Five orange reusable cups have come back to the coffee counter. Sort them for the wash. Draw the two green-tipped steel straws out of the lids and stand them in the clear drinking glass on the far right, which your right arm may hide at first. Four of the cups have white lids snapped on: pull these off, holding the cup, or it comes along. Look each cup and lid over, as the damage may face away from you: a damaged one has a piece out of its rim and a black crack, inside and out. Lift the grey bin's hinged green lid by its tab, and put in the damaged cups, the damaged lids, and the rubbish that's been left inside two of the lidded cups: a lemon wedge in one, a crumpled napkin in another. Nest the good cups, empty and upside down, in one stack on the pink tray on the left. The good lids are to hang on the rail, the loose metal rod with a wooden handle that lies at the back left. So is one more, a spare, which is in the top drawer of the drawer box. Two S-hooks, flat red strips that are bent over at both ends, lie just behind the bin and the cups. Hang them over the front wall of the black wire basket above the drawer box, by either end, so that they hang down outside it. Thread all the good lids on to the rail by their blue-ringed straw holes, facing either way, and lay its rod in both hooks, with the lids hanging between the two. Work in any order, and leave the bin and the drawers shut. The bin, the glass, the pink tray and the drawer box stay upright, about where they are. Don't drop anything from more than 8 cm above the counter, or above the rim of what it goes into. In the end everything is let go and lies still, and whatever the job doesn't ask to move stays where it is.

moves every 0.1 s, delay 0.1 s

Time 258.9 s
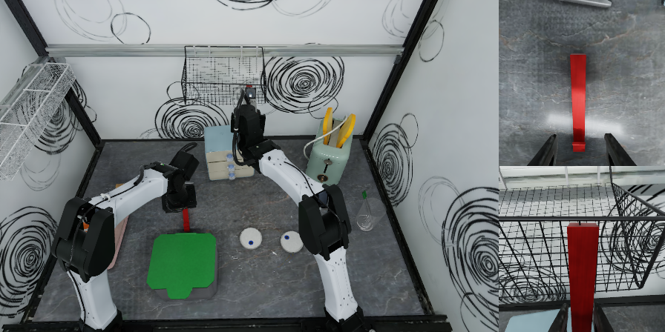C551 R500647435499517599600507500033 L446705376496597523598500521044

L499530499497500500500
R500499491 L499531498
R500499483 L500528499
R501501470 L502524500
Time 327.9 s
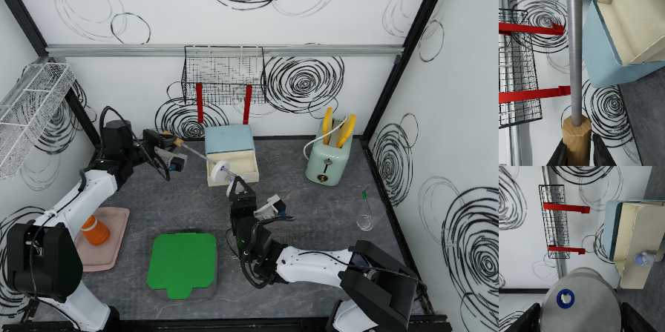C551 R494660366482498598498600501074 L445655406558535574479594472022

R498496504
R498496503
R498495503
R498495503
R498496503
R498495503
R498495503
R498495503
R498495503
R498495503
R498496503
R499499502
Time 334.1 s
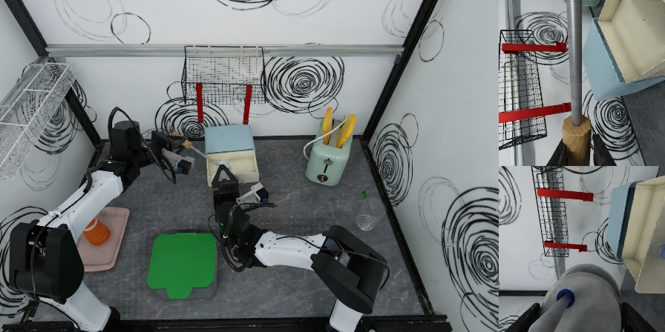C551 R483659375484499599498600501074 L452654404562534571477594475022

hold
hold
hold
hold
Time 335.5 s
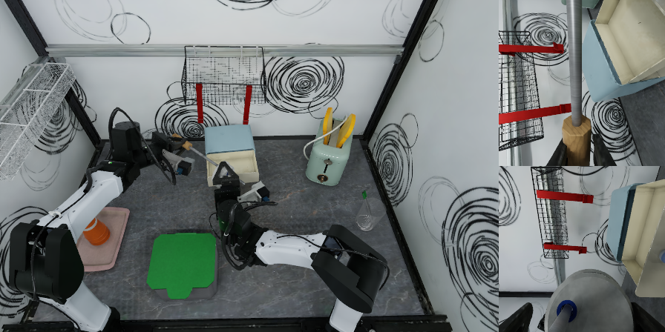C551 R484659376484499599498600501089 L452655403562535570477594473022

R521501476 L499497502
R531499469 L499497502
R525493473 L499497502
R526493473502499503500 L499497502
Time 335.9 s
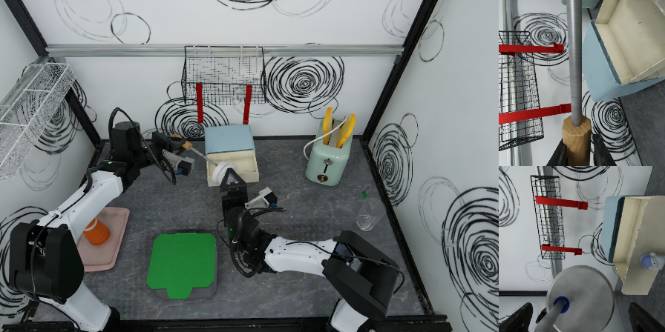C551 R490660371484500599500600500089 L452655403562535570477594473022

R528497471 L499497502
R526501473 L499497502
R525498474501499501500 L499497502
R523500476501499499500 L499497502
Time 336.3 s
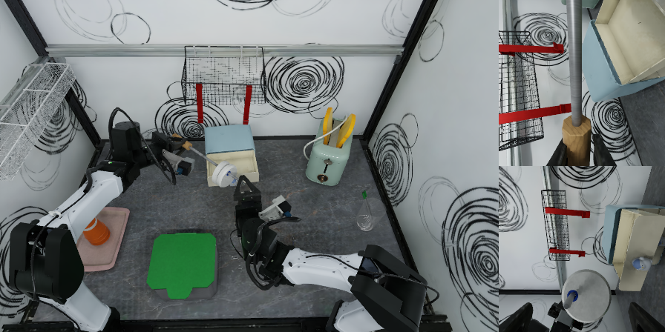C551 R498659364483498599498600501089 L452655403562535570477594474022

R519505480501496494500 L500498502
R514506486501494490500 L500498501
R507508492502490484500 L500498501
R502511494503485480500
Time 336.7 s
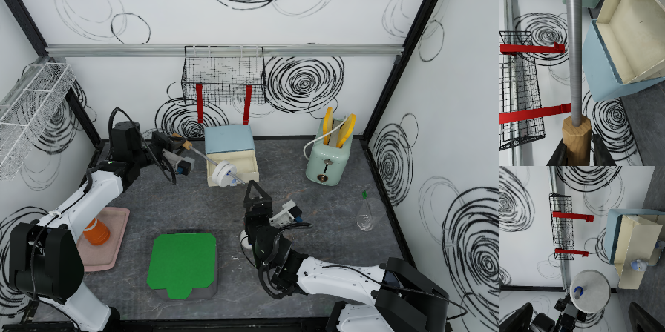C551 R503657360480497598500600503089 L452655403562535570477594474022

R501512494504483477500
R497511492505480476500
R495511491505479475500
R494511490505478475500
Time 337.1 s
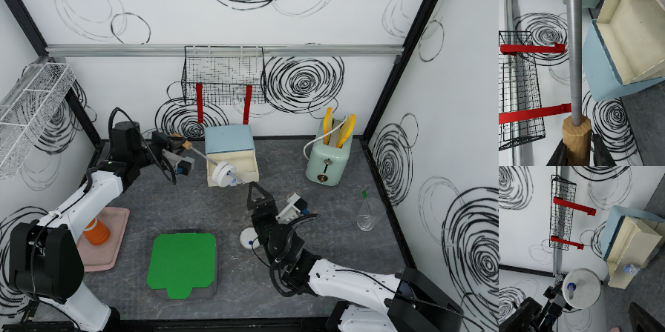C551 R505658360468497595518598509089 L452655403562535570477594474022

R493513489505478475500
R493515488505478475500
R493518488504478474500
R493520488504478474500
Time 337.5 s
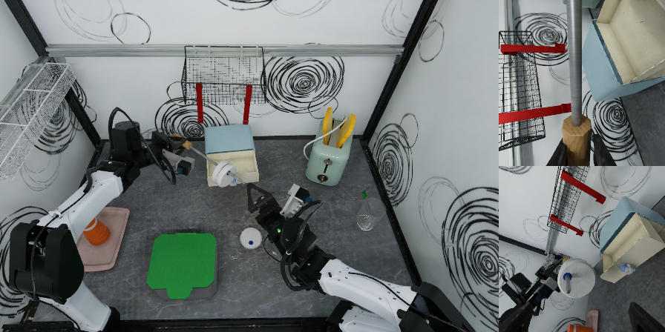C551 R506659360452501588536591519089 L452655403562534570477594474022

R493521487504477475500
R493519486505477476500
R493517486506477477500
R492515486507477478500
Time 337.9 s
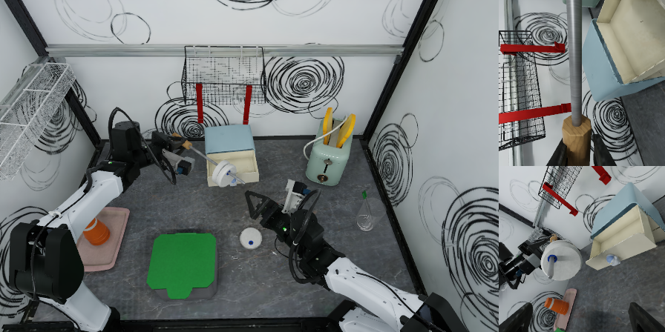C551 R506665360440512579553580528089 L452655404562535570477594474022

R493513487507477478500
R493512488508477479500
R494515489507477479500
R494521488507477478500
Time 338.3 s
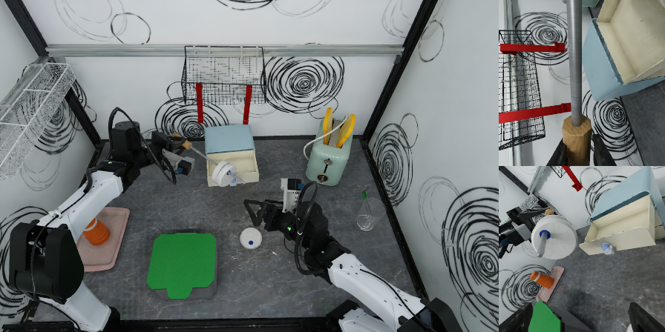C551 R506669358430522568562566542089 L452655404562535570477594474022

R494524488506477478500
R495524488507477479500
R496525489507477479500
R497526489507478479500
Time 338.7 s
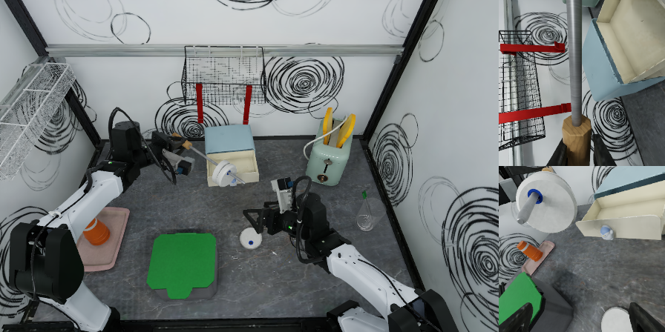C551 R506677358425536555565550557089 L452655404562535570477594474022

R498527489507478479500
R498528489507478479500
R500530489507478479500
R500531489507479479500
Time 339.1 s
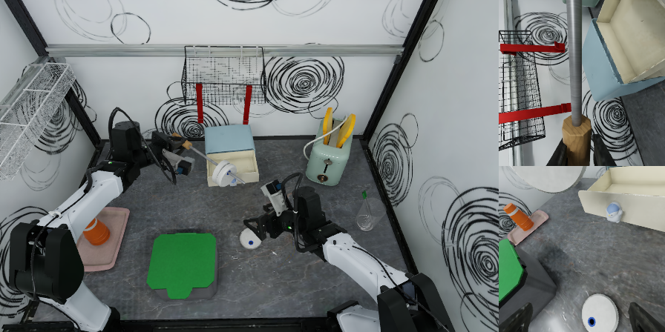C551 R506685357425550543562533571089 L452655404562535570477594474022

R501532489506479480500
R500531489506479480500
R500521490505484486500
R500519491505485487500
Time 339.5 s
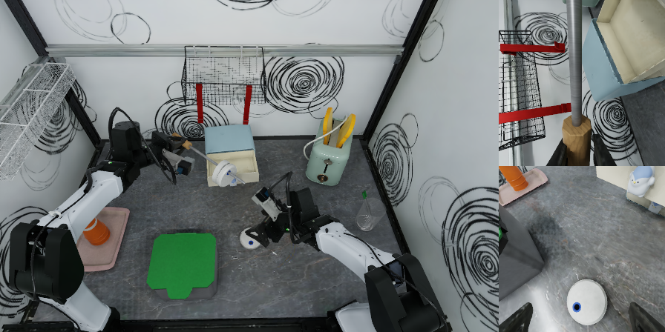C551 R506695356429563532553518583089 L452655404562535570477594474022

R501517492504487488500
R500518494504487488500
R499515493502490490500
R499513492502491492500
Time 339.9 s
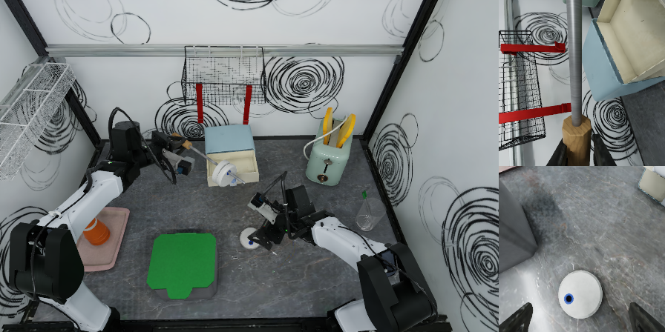C551 R507700355433569527546509589089 L452655404562534570477594474022

R499511493502492493500
R499511493502493493500
R498511493501493493500
R498510493501493493500
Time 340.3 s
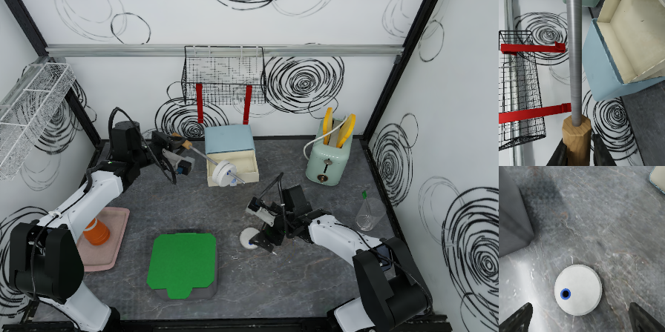C551 R508703355437573525540503591089 L452655404562534570477594475022

R498509494501493494500
R499507494500495496500
R499505494499496497500
R498503494499497498500
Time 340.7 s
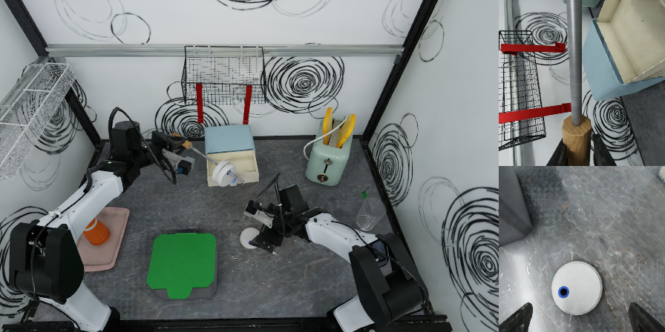C551 R508706355440576524536500593089 L452655404562534570477594475022

R498502494
R498502493
R497502493
R497502493
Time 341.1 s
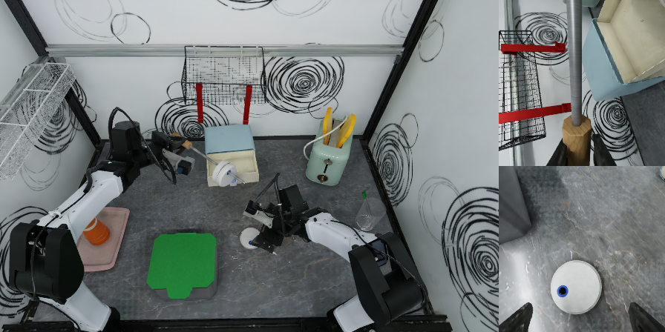C551 R508706355440577524536499593089 L452655404562534570477594475022

R497502493
R497501493
R497502493
R498501494
R499501495
R499501496
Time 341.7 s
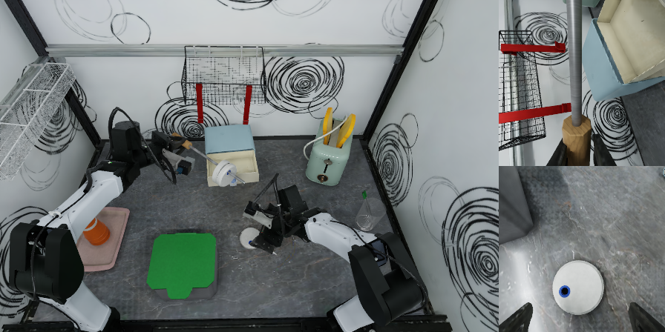C551 R508706354440577523535499594089 L452655404562534570477594474022

R499501496
R499501496
R499501496
R499501496
R499501496
R498500496
R499500497
R499500498
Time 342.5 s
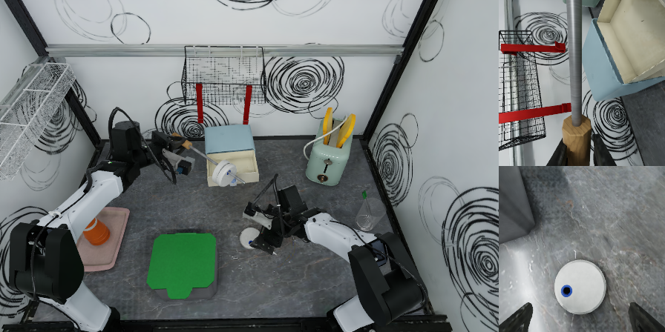C551 R507706354441577522534500594089 L452655404562534570477594474022

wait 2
R495506501
R490513503
R487520505
R488521508
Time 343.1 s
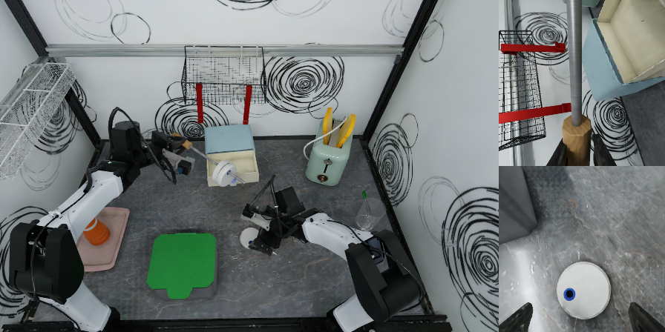C551 R506708353441578520533501595089 L452655404562534570477594474022

R491516508502503502500
R495514507502503502500
R498514504501503502500
R499515503
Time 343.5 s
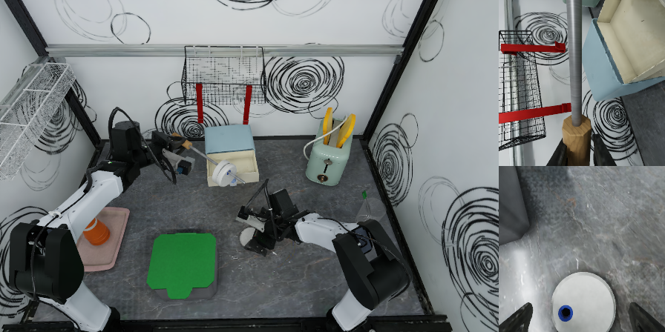C551 R503713355440577520533501595089 L452655404562534570477594474022

R500514501
R500512500
R501512500
R501513499
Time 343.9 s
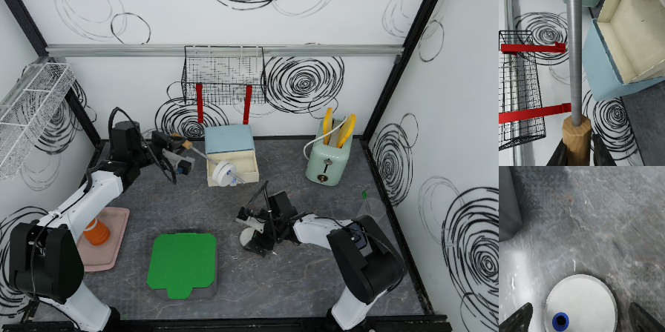C551 R502716355440577521533501594089 L452655404562534570477594474022

R502513499
R502510499
R501507499
R501505499
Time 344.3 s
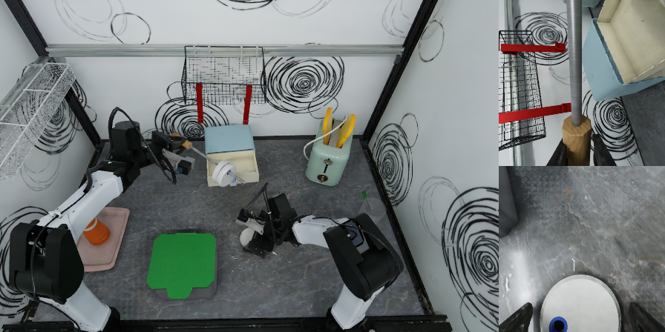C551 R502718356440577521533500594089 L452655404562534570477594474022

R502506498
R502506498
R502506497
R503506497
R502507497
R503507497
R503506497
R503506497
R502506497
R503506497
R503506497
R502506497
R503506497
R503506497
R503506497
R503506497
R503506497
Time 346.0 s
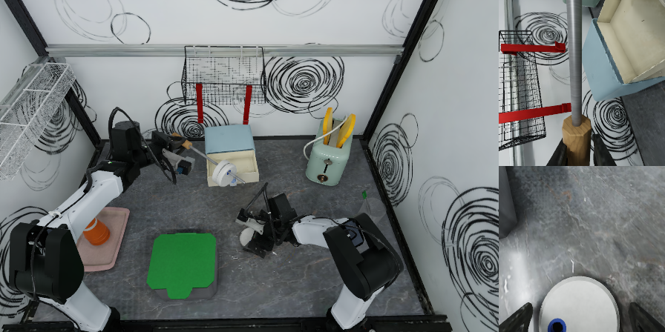C551 R502718356439577521533500594089 L452655404562534570477594474022

R502505498
R501503500
hold
hold
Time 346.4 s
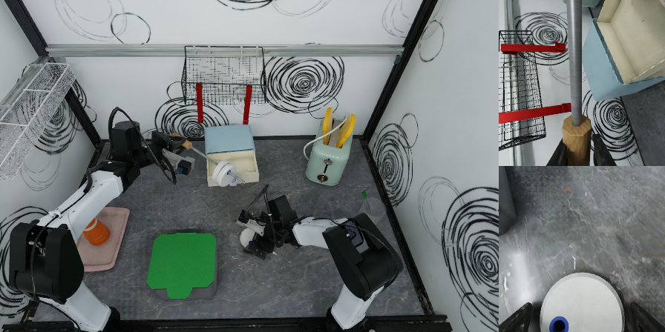C551 R502719355440577521534501594089 L452655404562534570477594474022

hold
hold
R500501500500500499471
R500501500500500499471
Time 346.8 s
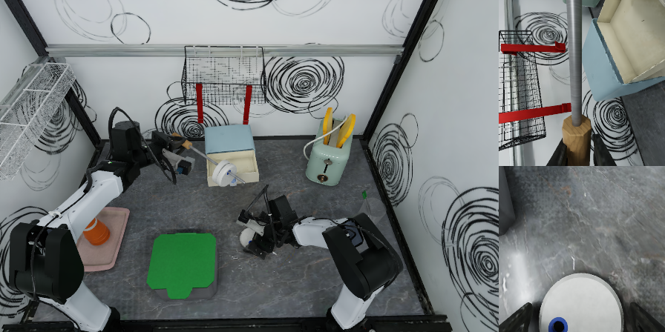C551 R502719355440577522534501594083 L452655404562534570477594474022

R501501500500500499484
R501501500500500499487
R501501500500500499487
R501501500500500499487
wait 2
R501491500
R501481500
R501464500500501501490
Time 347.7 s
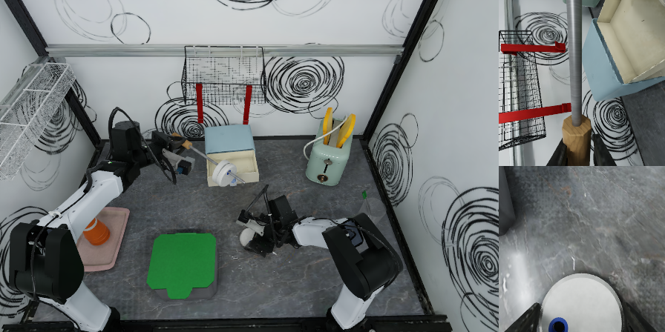C551 R502719355440577521535501594074 L452655404562534570477594474022

R501448501500502503490
R498445503500506509490
R497451502498509513490
R498466498495512517490
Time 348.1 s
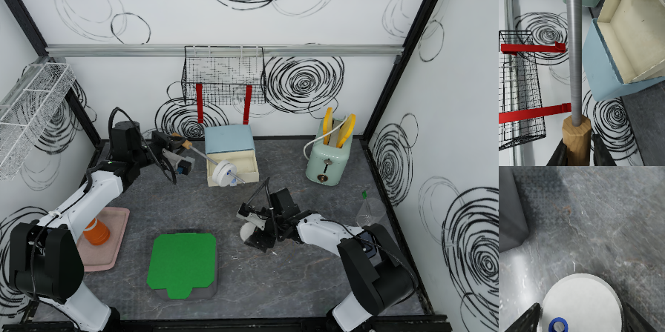C551 R503708355439576524537501593074 L452655404562534570477594474022

R498473497493514520490
R498475497493516523490
R495471500495517526490
R493466504497517528490
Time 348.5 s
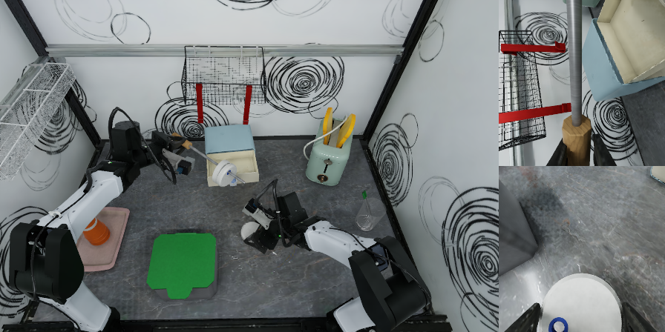C551 R504705353433569528550514585074 L452655404562534570477594475022

R491463506499517528490
R491462507499517528490
R492461508500518528490
R493461508500518529490
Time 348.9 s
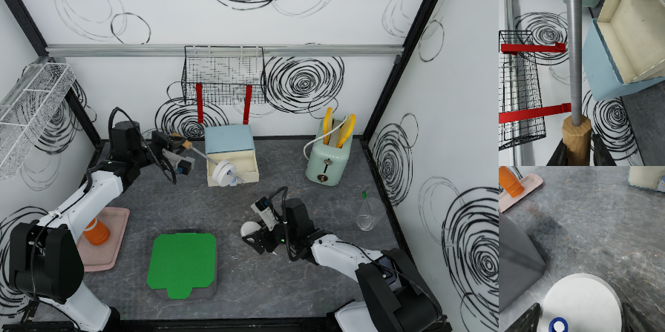C551 R503701352427557537561531573074 L452655404562534570477594475022

R493461508501518528490
R494460508501519528490
R495459509502519528490
R496458510502520528490
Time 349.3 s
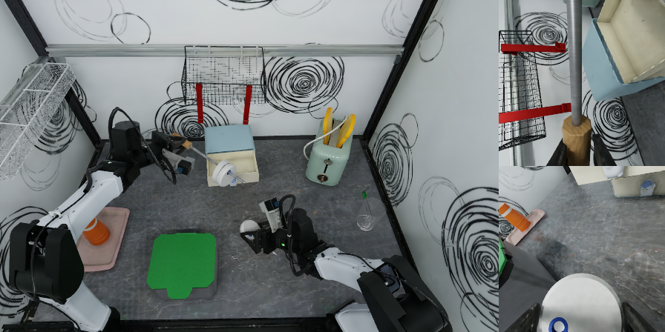C551 R502698352424544548565548559074 L452655404562534570477594475022

R498458510502520528490
R498457510502521529490
R500457509502521529490
R501457509502521529490
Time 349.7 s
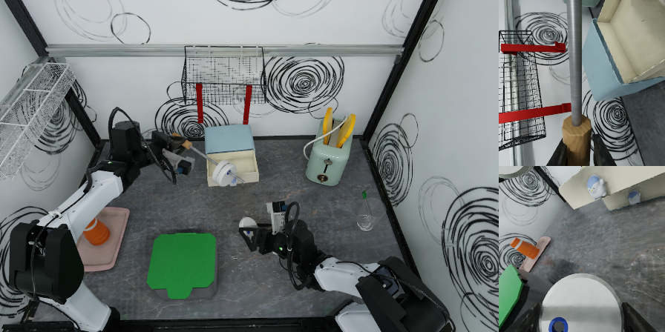C551 R501694352426531560563564544074 L452655404562534570477594475022

R503459509502522529490
R505461509501522529490
R506464508500523528490
R508466508499523528490
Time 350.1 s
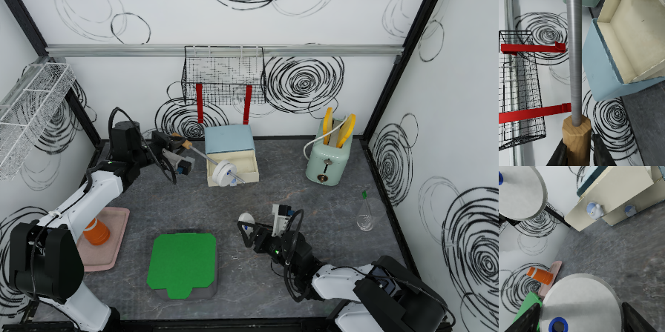C551 R500688352433518572554578531074 L452655404562534570477594475022

R508466507499523528490
R510468507499523528490
R510469507498523528490
R510468507498523528490
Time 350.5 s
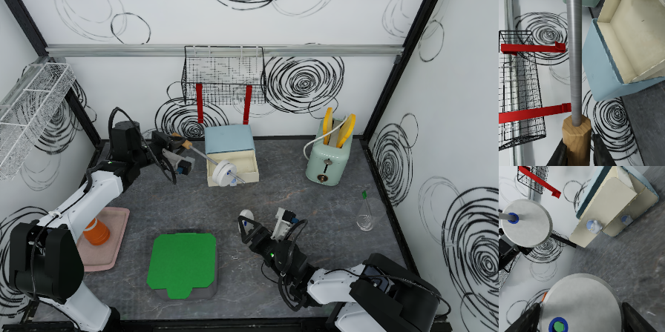C551 R500683352445509583542589518074 L452655404562534570477594475022

R509466507498524529490
R508464507499523529490
R508466506499523529490
R509470506498521526490
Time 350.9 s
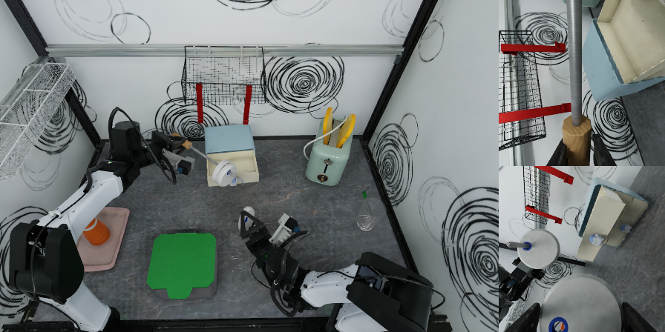C551 R500678352461503592524597507074 L452655404562534570477594475022

R508473505498519523490
R508477504498516519490
R507482503498513515490
R505487503499509510490
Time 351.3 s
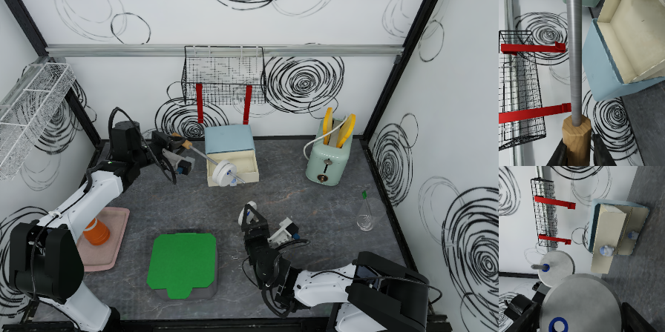C551 R501672352476499597505600502074 L452655404562534570477594475022

R504489502500506507490
R502491502501503505490
R500491501501501503490
R498491501501501503490
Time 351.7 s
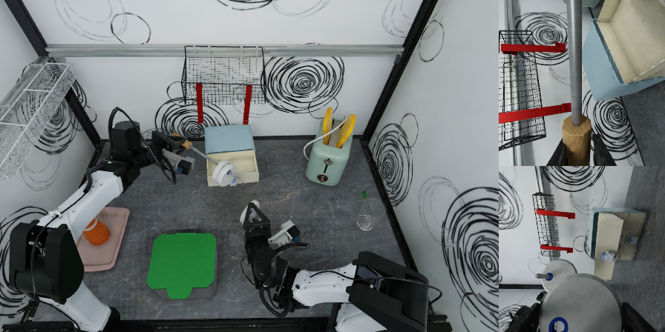C551 R503672353482499598500600501074 L452655404562534570477594475022

R498491501
R498491501
R497491501
R497491501
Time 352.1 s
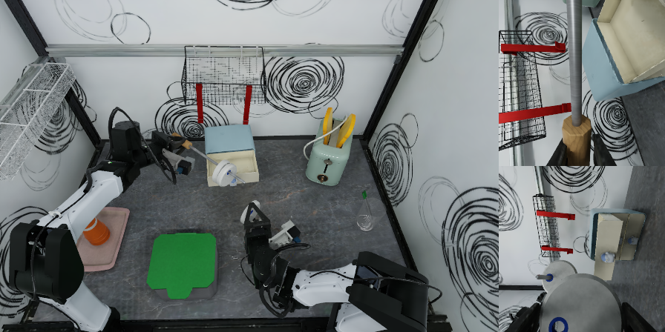C551 R503672353483499598500600501074 L452655404562534570477594475022

R497492501
R498493501
R498494501
R498494501
R498493501
R498493501
R498493501
R498493501
R498493501
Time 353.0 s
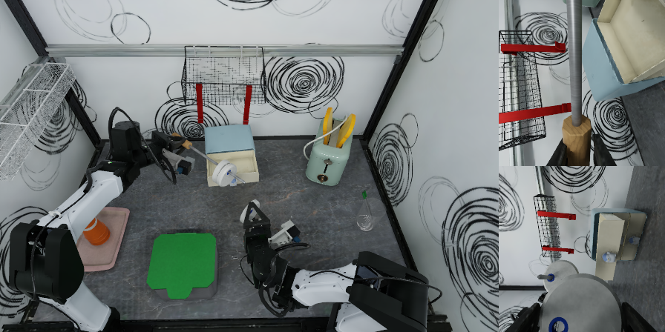C551 R503671353483499598499600501074 L452655404562534570477594475022

R498494500
R499496500
R500498500
R500498500
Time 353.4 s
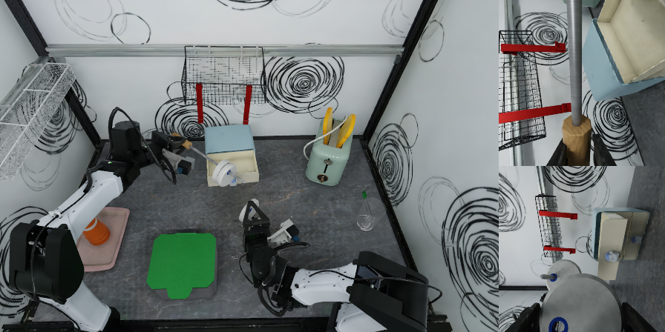C551 R502670353483498598498600501074 L452655404562534570477594475022

R500498499
R500498500
R500498500
R500498500
R500498500
R500498500
R500498500
hold
R503494505
R505489511
R507482518500501500490
R508478524500502500490
R504482523
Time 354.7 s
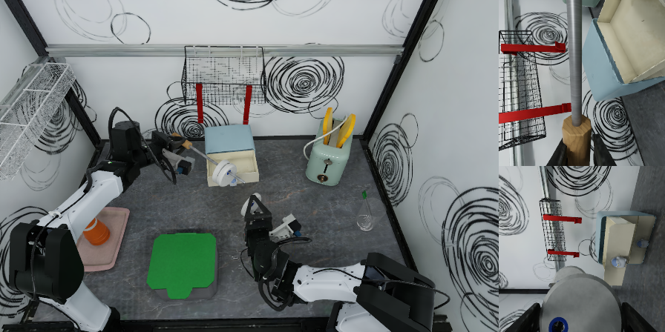C551 R504665357485497599497600502074 L452655404562534570477594475022

R501487521
R497495516498498497490
R495498512498498498490
R493500509
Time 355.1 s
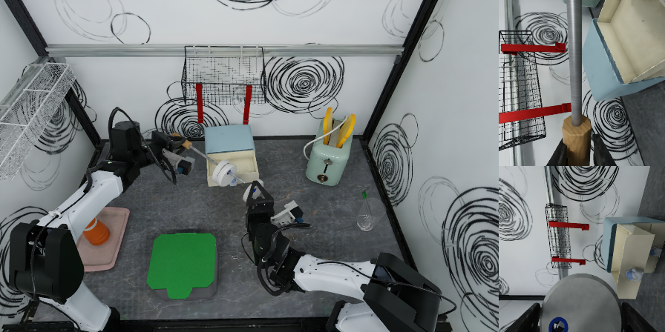C551 R505660363487497599497600502074 L452655404562534570477594475022

R492503508
R492506509
R492506509
R495505507
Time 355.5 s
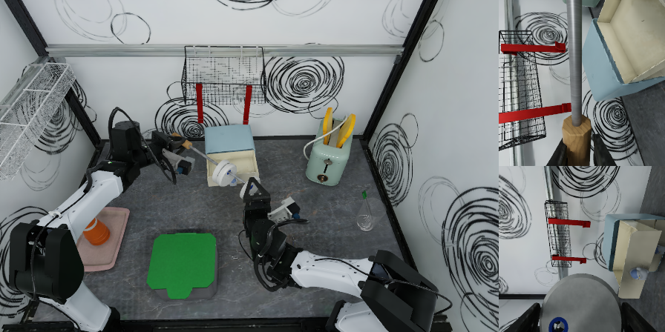C551 R503659365486498599497600502074 L452655404562534570477594475022

R497503505
R499503503
R499503503
R500504503
R499504503
R499504503
R499504503
R499504503
R499504503
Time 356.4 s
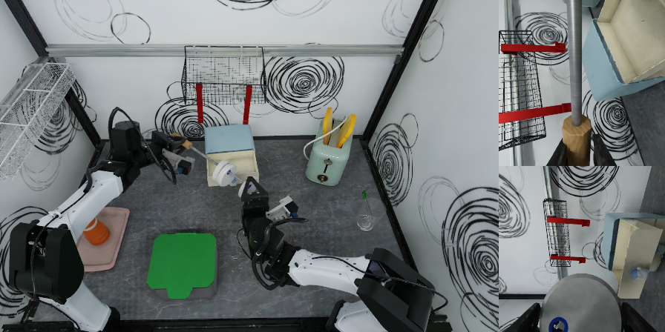C551 R502660365486498599498600501074 L452655404562534570477594475022

R500502503
R500500502
hold
hold
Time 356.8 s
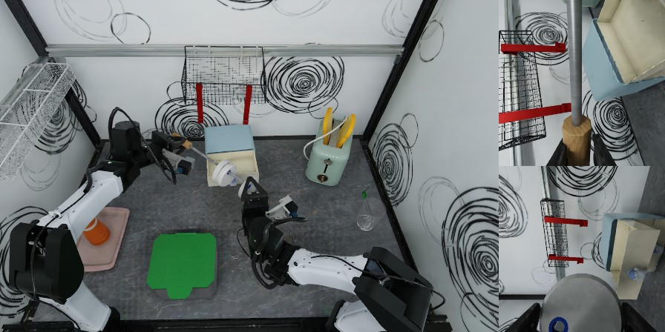C551 R502661366485499599498600501074 L452655404562534570477594475022

hold
L503500499
L507500497500501500490
L510500496500502500490
L511500496500502500490
L507500497
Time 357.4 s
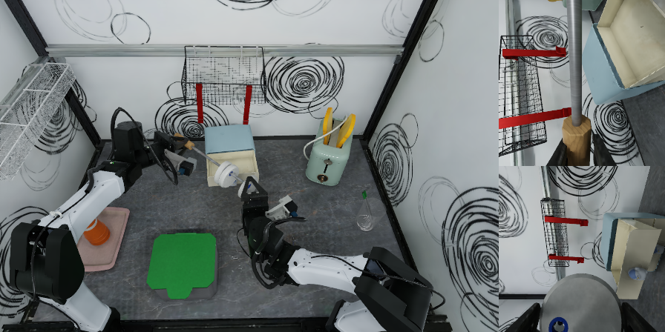C551 R502660366485499599498600501074 L455654403563534569476594475022

L506500498500501500490
L506500498
L506500498500501500490
L507500497
